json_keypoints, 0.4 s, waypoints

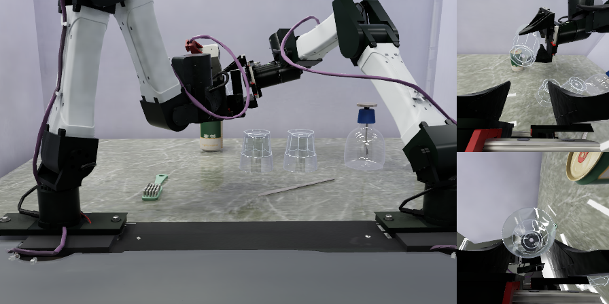R 465 45 186, 3 97 -25, 5 -25 -97, 76. L 359 56 156, 98 -19 6, -19 -97 12, 86. Camera -705 46 303, 97 -1 -23, -1 -100 0
{"right": {"points": [460.7, -71.0, 216.0, 462.3, 57.1, 232.6, 466.8, 33.4, 140.2]}, "left": {"points": [241.1, 78.1, 148.0, 348.5, 4.2, 162.2, 368.9, 107.3, 149.3]}}

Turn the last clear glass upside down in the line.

{"right": {"points": [459.8, -63.8, 214.6, 464.8, 62.7, 222.6, 460.8, 41.3, 143.6]}, "left": {"points": [246.4, 105.5, 161.9, 347.2, 23.0, 178.0, 376.3, 124.2, 163.2]}}
